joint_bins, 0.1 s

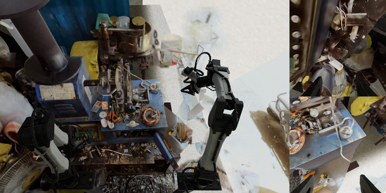R joints -10 123 112 -67 -49 -74, 469 -264 164, 26 71 -65, 94 -35 -1, 68. L joints 15 105 14 13 -10 78, 182 391 -111, 15 22 -96, -86 -45 -24, 51. Camera -142 -29 933, 57 -1 -82, 0 -100 2

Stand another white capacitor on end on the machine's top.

128 128 128 128 128 128 183 141 135 129 132 134 132 136
